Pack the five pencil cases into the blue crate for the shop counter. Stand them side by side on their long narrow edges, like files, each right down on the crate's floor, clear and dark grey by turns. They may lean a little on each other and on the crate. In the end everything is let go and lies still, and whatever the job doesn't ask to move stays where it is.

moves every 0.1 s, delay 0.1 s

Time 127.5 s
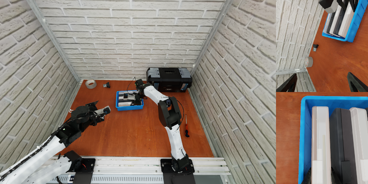C552 R489680362445583499491495599026 L443645335522546586536578449087

hold
hold
hold
R500500500500500500514
R500499500500500500506
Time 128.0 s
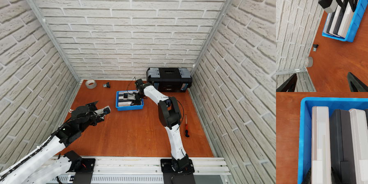C552 R489680362444583499491495599026 L443645335522546586536578449087

R501496499
R502494497499500499500
R503488494497500498500
R504482492496500498500
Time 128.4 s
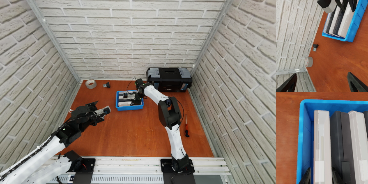C552 R488679363444583500491494599032 L443645335522546586536578449087

R505475491496500498500
R506473489495500497500
R512469487496499497500
R518465484496499498500
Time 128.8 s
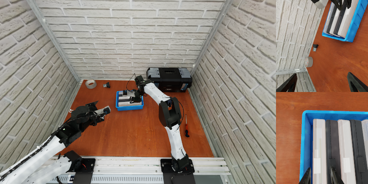C552 R488671364443582501490493599032 L443645335522546586536578449087

R532466478496499498500
R541459474497498498500
R546456473
R543461471
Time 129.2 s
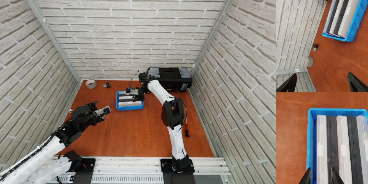C552 R496663362444583500490494599032 L443645335522546586536578449087

R537474470498498499500
R527486472496498499500
R522491474496499499500
R519492478497499499500
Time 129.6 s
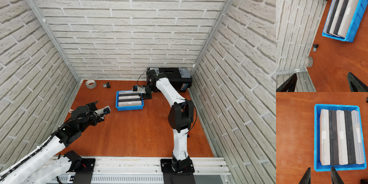C552 R507655359444583501490492599032 L443645335522546586536578449087

R518491479
R516489482
R513489482
R511490482
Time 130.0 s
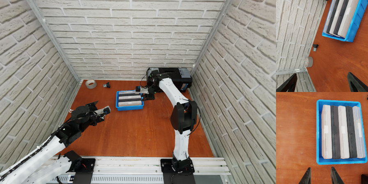C552 R511655358444583502490491599032 L443645335522546586536578449087

R511492481497500500500
R512493480496501499500
R512493481496501499500
R508492483497501499500
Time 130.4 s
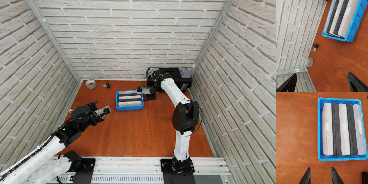C552 R514654357444583501490492599032 L443645335522546586536578449087

R506493483497500499500
R504493483497500500500
R503493484
R503493484
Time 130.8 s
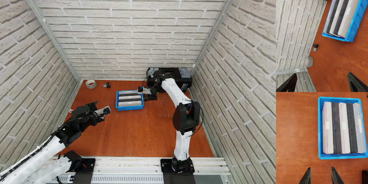C552 R515654356444583501491492599032 L443645335522546586536578449087

R503492485
R503493487
R502495492
R501500495
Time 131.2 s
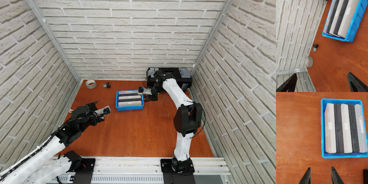C552 R516652353444583501491493599032 L443645335522546586536578449087

R501503498
R500504500
R500503501
R500502501
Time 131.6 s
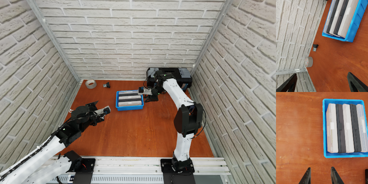C552 R516652352444583500491494599032 L443645335522546586536578449087

R500502501
R500502501
R500502501
R500502501
R500502501
R500502501
R500502501
R500502501
R500502501
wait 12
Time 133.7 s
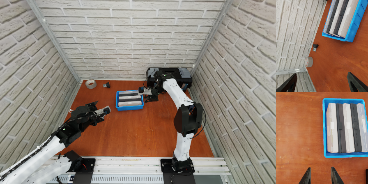C552 R516652353444583499491494599032 L443645335522546586536578449087

hold
hold
hold
hold
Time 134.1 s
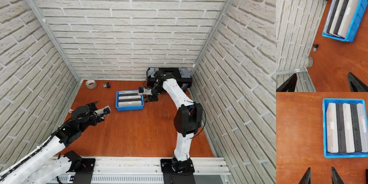C552 R516652353444583499491494599032 L443645335522546586536578449087

done
